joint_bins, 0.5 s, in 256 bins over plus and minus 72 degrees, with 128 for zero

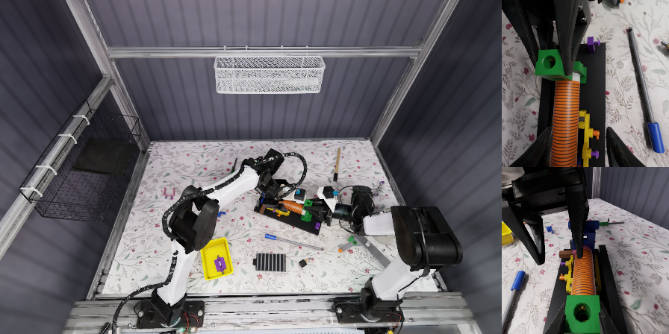R joints -2 96 28 33 -63 -32, 326 -161 92, 41 88 -25, 91 -42 0, 28. L joints -40 123 103 -48 31 71, 328 -77 103, -8 -58 -81, -90 38 -19, 53. Camera -123 62 872, 63 -1 -78, -2 -100 0

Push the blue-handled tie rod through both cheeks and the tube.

128 128 128 128 128 128 0 128 112 99 135 124 120 141
